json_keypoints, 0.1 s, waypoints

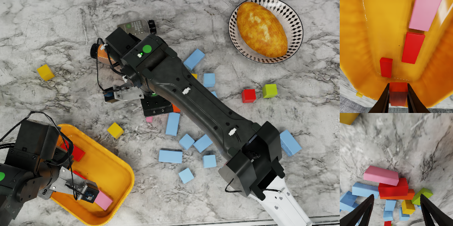R 381 18 57, 8 -5 -100, 99 13 7, 78. L 215 250 71, 19 5 -98, -84 53 -14, 28. Camera 152 -3 749, 25 -1 -97, -6 -100 0
{"right": {"points": [371.6, 23.7, 176.5, 332.0, 11.7, 53.6, 429.2, 24.4, 60.4]}, "left": {"points": [192.0, 244.9, 188.5, 195.2, 263.2, 67.5, 235.4, 237.6, 74.3]}}

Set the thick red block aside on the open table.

{"right": {"points": [369.6, 24.6, 169.6, 329.3, 8.9, 47.5, 426.0, 22.4, 53.0]}, "left": {"points": [191.7, 250.8, 162.4, 207.7, 262.3, 43.6, 223.6, 250.5, 46.3]}}
